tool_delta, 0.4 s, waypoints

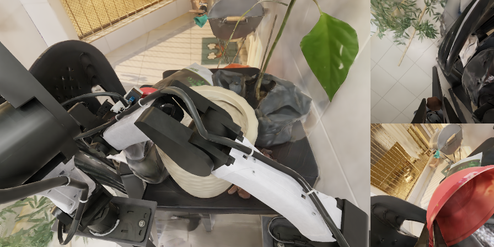R -211 465 483, 23 18 96, 71 64 -29, 4. L -417 351 294, -19 96 19, 68 0 73, 19. Camera 707, -6 77 63, 100 8 0

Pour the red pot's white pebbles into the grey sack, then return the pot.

R519498482502510523496 L500500500500500500481
